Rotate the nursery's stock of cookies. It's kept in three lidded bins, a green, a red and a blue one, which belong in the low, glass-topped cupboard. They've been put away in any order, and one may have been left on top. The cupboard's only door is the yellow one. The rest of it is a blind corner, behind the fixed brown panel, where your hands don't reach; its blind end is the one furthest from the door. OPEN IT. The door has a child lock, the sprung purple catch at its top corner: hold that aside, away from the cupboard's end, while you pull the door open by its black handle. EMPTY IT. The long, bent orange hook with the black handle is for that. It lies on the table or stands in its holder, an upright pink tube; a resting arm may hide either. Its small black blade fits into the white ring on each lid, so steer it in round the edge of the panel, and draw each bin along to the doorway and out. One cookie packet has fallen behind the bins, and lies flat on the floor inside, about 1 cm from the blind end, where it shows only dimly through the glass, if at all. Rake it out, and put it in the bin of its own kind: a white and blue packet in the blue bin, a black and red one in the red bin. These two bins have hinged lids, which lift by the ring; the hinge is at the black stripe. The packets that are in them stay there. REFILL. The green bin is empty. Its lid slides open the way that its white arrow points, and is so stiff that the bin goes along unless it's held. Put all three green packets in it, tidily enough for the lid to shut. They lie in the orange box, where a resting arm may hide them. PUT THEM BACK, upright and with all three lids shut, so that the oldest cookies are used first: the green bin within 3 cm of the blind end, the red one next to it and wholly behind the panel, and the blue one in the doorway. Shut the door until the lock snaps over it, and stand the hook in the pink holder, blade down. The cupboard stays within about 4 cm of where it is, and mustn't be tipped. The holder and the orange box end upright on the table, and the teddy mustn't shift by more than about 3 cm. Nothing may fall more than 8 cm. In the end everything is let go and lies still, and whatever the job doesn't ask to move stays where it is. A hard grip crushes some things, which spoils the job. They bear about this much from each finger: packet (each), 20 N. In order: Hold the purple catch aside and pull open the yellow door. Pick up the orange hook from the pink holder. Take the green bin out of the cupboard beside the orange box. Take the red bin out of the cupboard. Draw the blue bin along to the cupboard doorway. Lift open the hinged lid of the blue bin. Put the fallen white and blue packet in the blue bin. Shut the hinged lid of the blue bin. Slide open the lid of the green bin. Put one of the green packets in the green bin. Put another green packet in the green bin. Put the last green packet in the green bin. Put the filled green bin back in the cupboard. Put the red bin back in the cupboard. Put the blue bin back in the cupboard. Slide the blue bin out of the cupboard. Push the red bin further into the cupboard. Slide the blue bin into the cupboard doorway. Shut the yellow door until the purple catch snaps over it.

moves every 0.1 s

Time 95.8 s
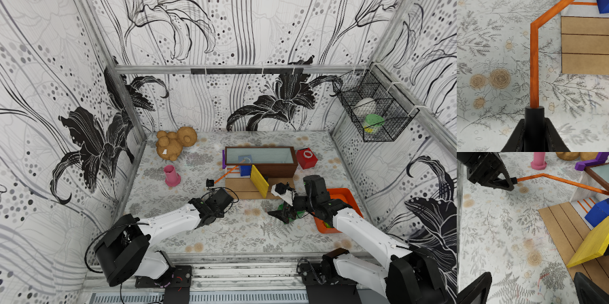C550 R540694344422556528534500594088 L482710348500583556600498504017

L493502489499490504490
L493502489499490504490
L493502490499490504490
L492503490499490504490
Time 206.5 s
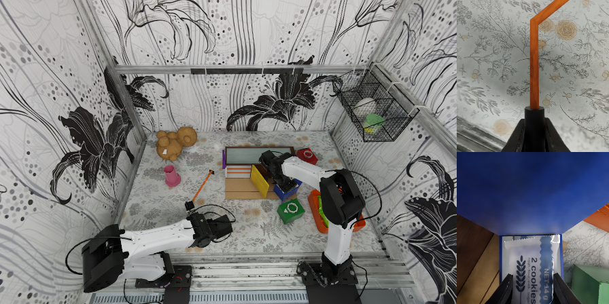C550 R567711375542587523548500412043 L467710324478587544591502542017

R499503502500500500506
R499503502
R499502502
R499501502
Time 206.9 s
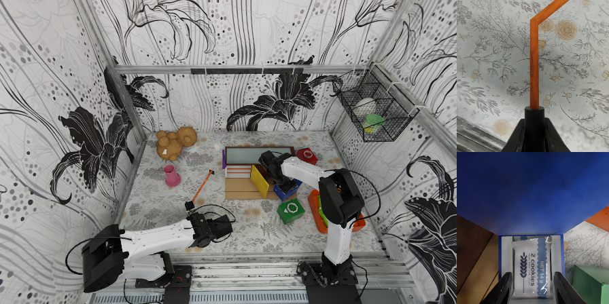C550 R567712375543587523548500412046 L467710324478587544591502542017

hold
hold
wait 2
R501495498499500499500
R503491495498500498500
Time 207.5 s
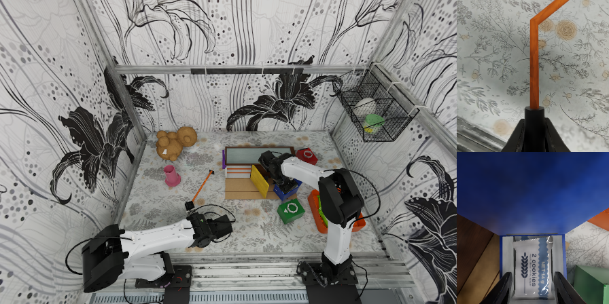C550 R567712375543587523548500412046 L467710324478587544591502542017

R501480498499500499500
R500471501501500500500
R499474501
R501482498
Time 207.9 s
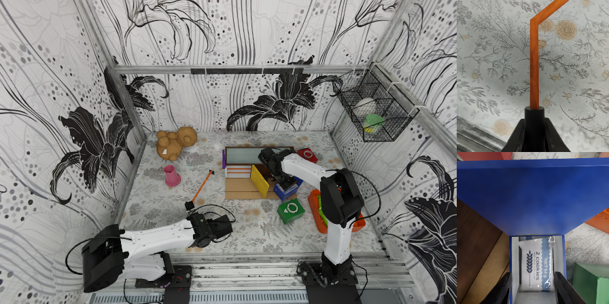C550 R567707376543587523548500412046 L467710324478587544591502542017

R502487495
R501488496
R501488497
R500488498
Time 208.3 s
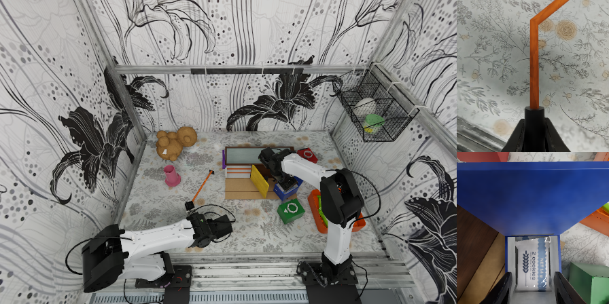C550 R567707375544587522548498412046 L467710324478587544591502542017

R500488499
R499490500
R499494500
hold
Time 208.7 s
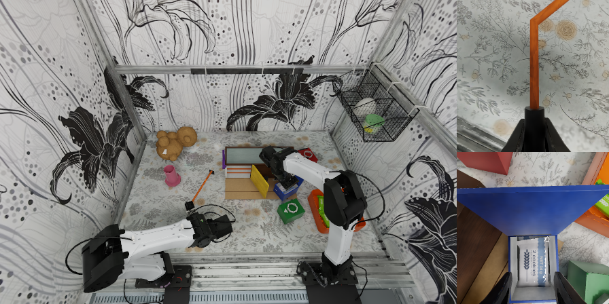C550 R567704375543587524547501412046 L467710324478587544591502542017

hold
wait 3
R500495500499500500505
R501488500499500501505
R504477500500499505509
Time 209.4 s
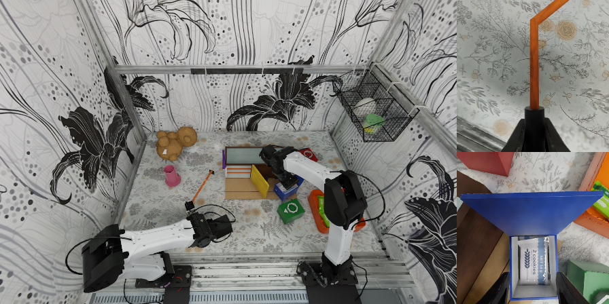C550 R567702376543587524547501412052 L467710324478587544591502542017

R507471499500497510506
R511469498500495517506
R512470499500493522500
R509476499500490525500
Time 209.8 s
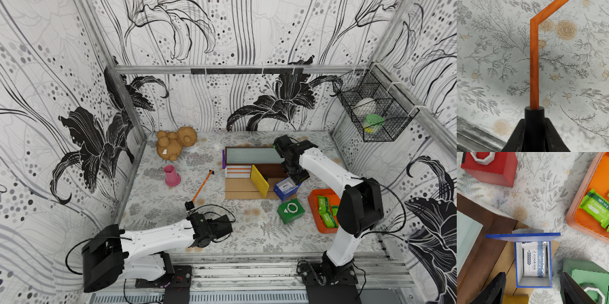C550 R573691376530592527546511412059 L467710324478587544591502542017

R506483499499488526500
R502489500499486527500
R500492500499485527500
R499494500500485528500
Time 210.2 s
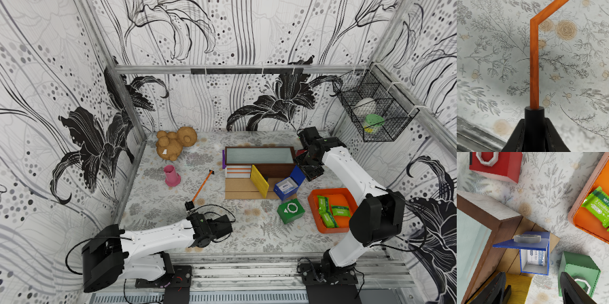C550 R579684376506596528547522414059 L467710324478587544591502542017

R499494501501484528500
R499496501502484529500
R498497501503484529500
R497499501504484530500
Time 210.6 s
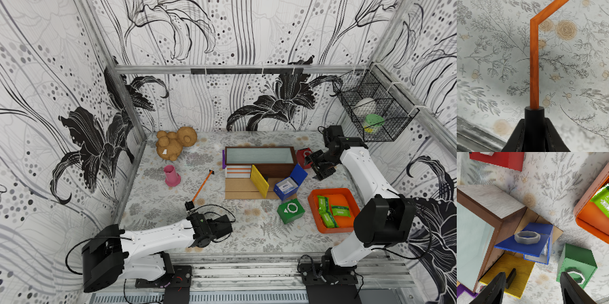C550 R585683375480594527545533417059 L467710324478587544591502542017

R497500501505484530500
R498504502505484530500
R498508502504484530500
R498516502503484531500
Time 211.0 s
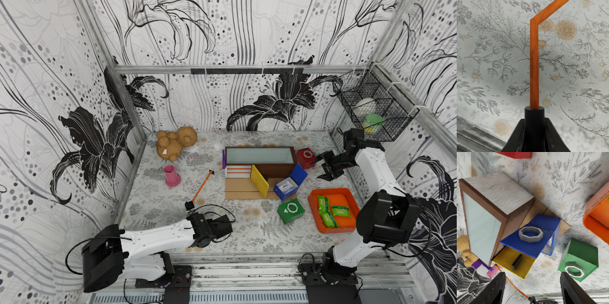C550 R590683376456585528541547422059 L467710324478587544591502542017

R499518502503485532500
R499518502505486532500
R500518502506487532500
R500518502507488532500
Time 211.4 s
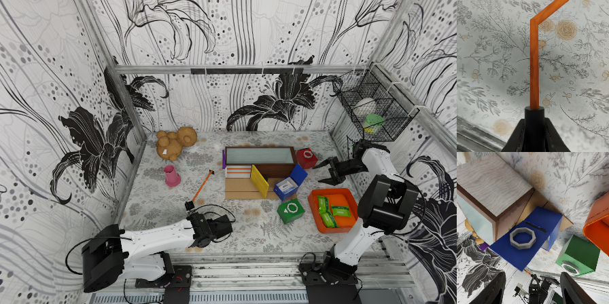C550 R593691375433571521535555424059 L467710324478587544591502542017

R500517503508489532500
R493514511508492527500
R485511517509494522500
R478507523508497516500
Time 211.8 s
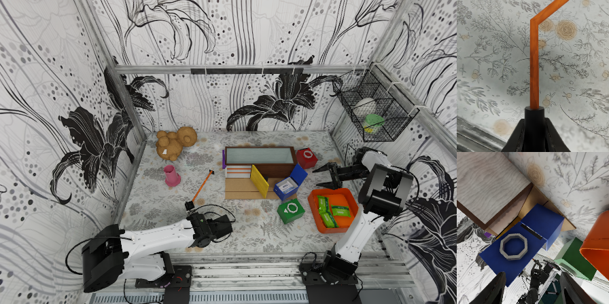C550 R594698376419556517528562427059 L467710324478587544591502542017

R475505525507498512500
R476505526506499509500
R482505523505501508500
R485505519504502507500
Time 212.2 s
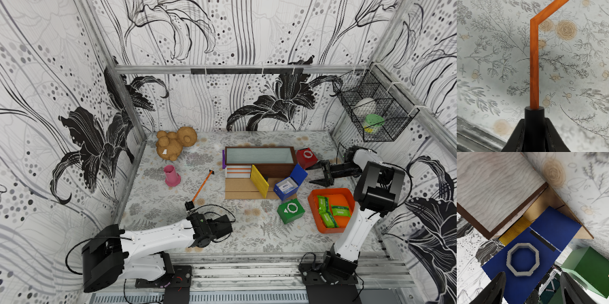C550 R588700381417553516528566430059 L467710324478587544591502542017

R486505515503502507500
R485506512502502507500
R485506509501502508500
R485505506501501508500
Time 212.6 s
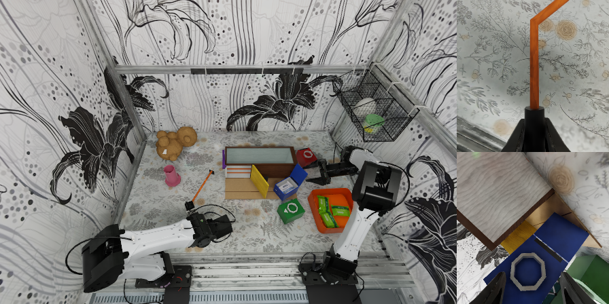C550 R586701384417553517528566430059 L467710324478587544591502542017

R485503505502501508500
R484502503502501508500
R483501502502501507500
R486498503503501507500
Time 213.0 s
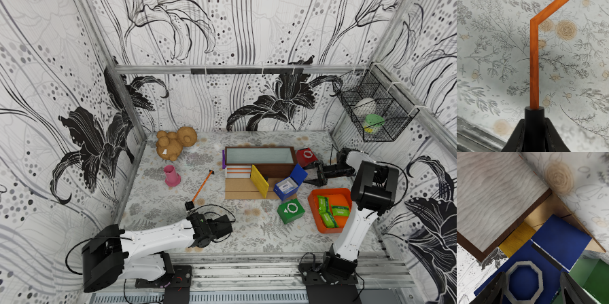C550 R583704383417553517527565429059 L467710324478587544591502542017

R490494504504500507500
R492491505505500506500
R493491504504500506500
R493491504504500506500
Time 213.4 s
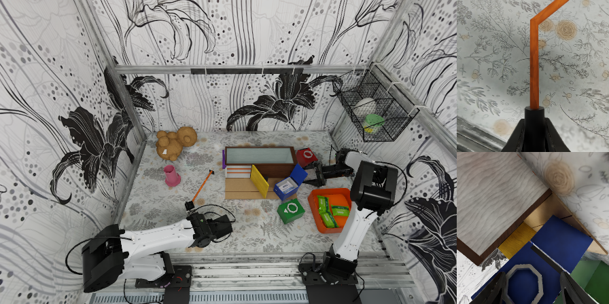C550 R583705384417552517526565429059 L467710324478587544591502542017

R493491504504500506500
R493491503504500506500
R495493502503500505500
R497496501502500503500
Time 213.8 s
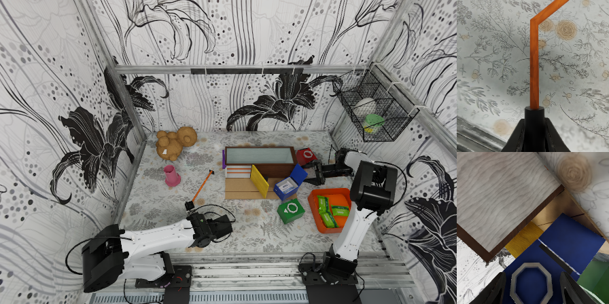C550 R581703385414548519523568430059 L467710324478587544591502542017

R499498499
hold
hold
hold
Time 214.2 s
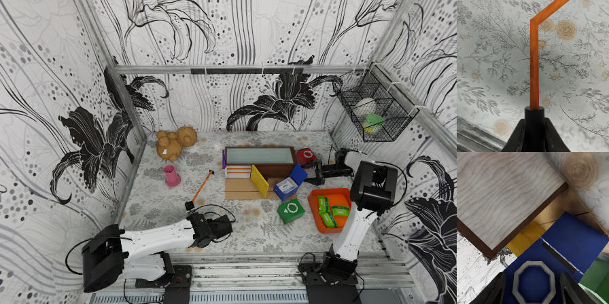C550 R581702385414547519522569431059 L467710324478587544591502542017

hold
R500501499500500500495
R500501499500500500495
R500501500500500500492
